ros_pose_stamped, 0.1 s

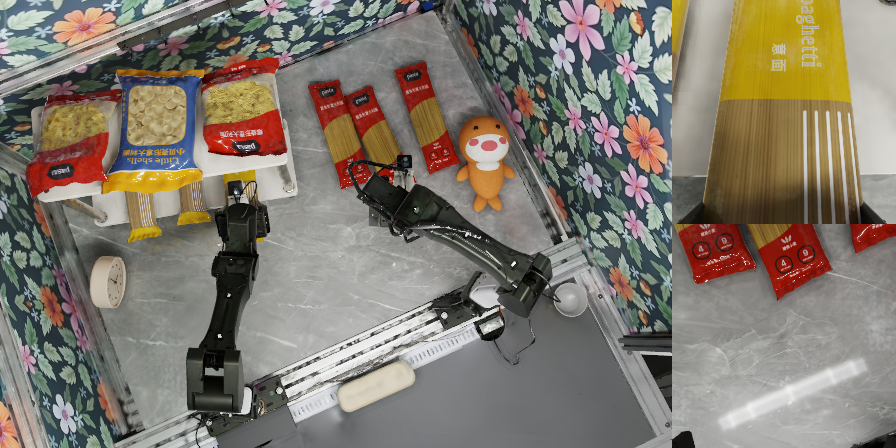R 250 -197 223, 23 -12 -97, -43 -90 2, 94. L 422 122 122, 69 -16 -71, -27 -96 -5, 73. Camera 51 44 1524, 17 -7 -98, -41 -91 0
right_pose: {position: {x: 0.2501, y: -0.1965, z: 0.2225}, orientation: {x: 0.968, y: -0.216, z: 0.125, w: 0.036}}
right_gripper: {position: 0.0942}
left_pose: {position: {x: 0.4216, y: 0.1220, z: 0.1221}, orientation: {x: 0.914, y: -0.134, z: 0.380, w: 0.031}}
left_gripper: {position: 0.0728}

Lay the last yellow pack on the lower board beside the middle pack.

right_pose: {position: {x: 0.2508, y: -0.1924, z: 0.2184}, orientation: {x: 0.970, y: -0.212, z: 0.120, w: 0.024}}
right_gripper: {position: 0.0946}
left_pose: {position: {x: 0.4714, y: 0.1114, z: 0.1091}, orientation: {x: 0.905, y: -0.126, z: 0.404, w: 0.038}}
left_gripper: {position: 0.0516}
